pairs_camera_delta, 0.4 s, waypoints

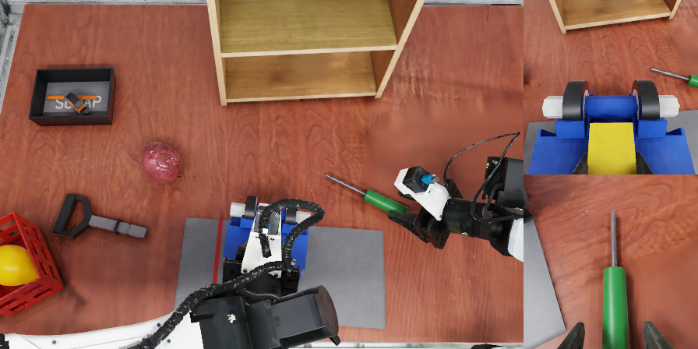R 244 55 858, -66 -11 74, 49 -81 32, 45. L 6 103 722, 11 -50 86, 99 13 -5, 30. Camera 855, 0 -37 -93

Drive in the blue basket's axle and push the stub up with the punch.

R: position x=-3 y=+1 z=+6 rotation rx=-0.4 ry=+0.2 rz=+0.0 grip=+1 | L: position x=+2 y=+1 z=+1 rotation rx=+0.0 ry=-0.3 rz=+0.7 grip=-30
